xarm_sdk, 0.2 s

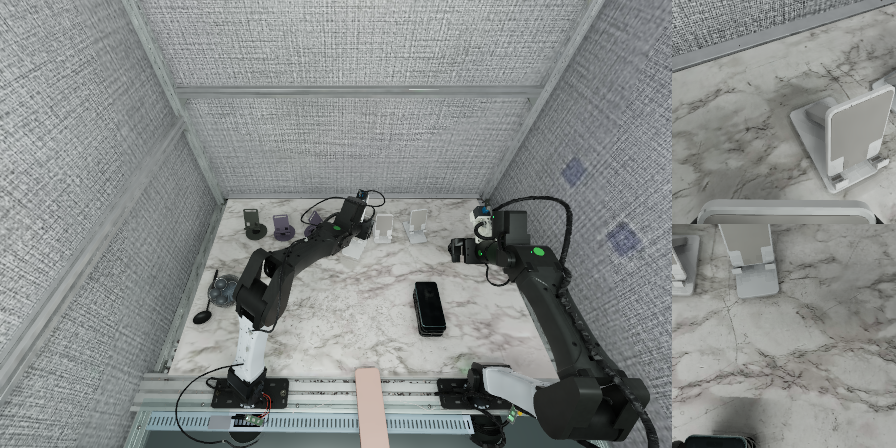R 324 -302 225, 65 2 -76, 3 -100 0, 98. L 486 -10 154, 74 -34 -58, -41 -91 0, 64. Camera -127 67 876, 64 1 -77, 0 -100 -1
right.set_servo_cartesian([324.1, -302.3, 224.6, -179.8, -40.3, 1.9])
right.set_gripper_position(847)
left.set_servo_cartesian([486.2, -9.6, 153.8, 179.9, -54.2, -24.4])
left.set_gripper_position(555)

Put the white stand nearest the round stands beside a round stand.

right.set_servo_cartesian([323.8, -302.4, 224.5, -179.9, -40.3, 1.9])
left.set_servo_cartesian([549.8, 15.7, 148.5, 180.6, -53.5, -13.6])
left.set_gripper_position(206)
